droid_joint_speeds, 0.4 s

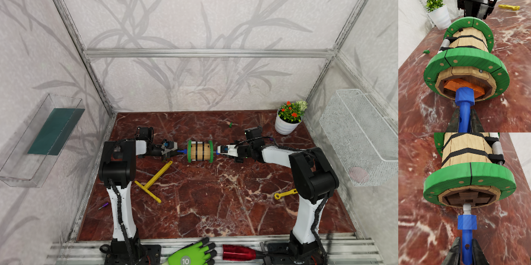R joints 17 114 65 1 -35 -67, 422 -68 56, 35 71 -61, 89 -4 46, 12. L joints 0 127 75 -14 70 84, 432 144 54, 14 -94 -31, -95 -4 -32, 12. Camera -124 66 885, 63 -1 -78, -1 -100 1

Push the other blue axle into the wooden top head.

[0.02, 0.04, 0.07, -0.02, 0.01, 0.02, 1.00, 0.00, 0.00, 0.00, 0.00, 0.00, 0.00, 1.00]
